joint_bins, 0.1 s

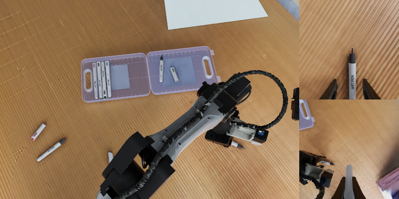R joints -23 78 83 -75 0 -10, 266 -341 223, 31 -14 -94, -23 -97 7, 12. L joints -52 142 120 -58 24 65, 262 -225 22, -21 -39 -90, -87 50 -1, 42. Camera 76 22 798, 39 -4 -92, -10 -99 0

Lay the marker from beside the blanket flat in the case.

128 128 128 128 128 128 0 128 129 128 128 128 128 114
